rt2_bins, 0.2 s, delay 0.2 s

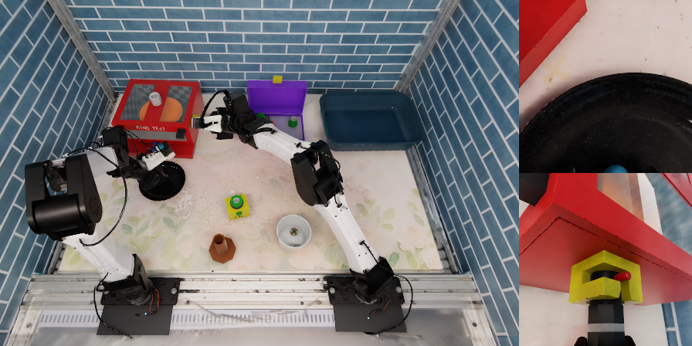R 531 155 90, 49 73 -47, 72 -4 69, 20. L 357 301 24, 32 -43 -84, -81 -59 -1, 40. Camera -118 -8 833, 51 -1 -86, -1 -100 1

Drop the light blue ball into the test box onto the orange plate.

0 128 128 128 128 128 128 255 128 128 128 128 128 128 146
